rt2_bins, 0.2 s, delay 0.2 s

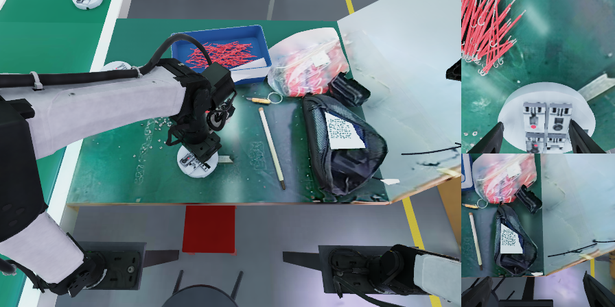R 281 -353 307, 47 -1 -88, 0 -100 1, 92. L 278 97 31, 2 4 -100, -69 -72 -4, 65. Camera 46 11 553, 39 0 -92, 1 -100 0

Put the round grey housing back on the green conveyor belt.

0 128 128 128 128 128 128 0 129 127 139 127 127 129 72
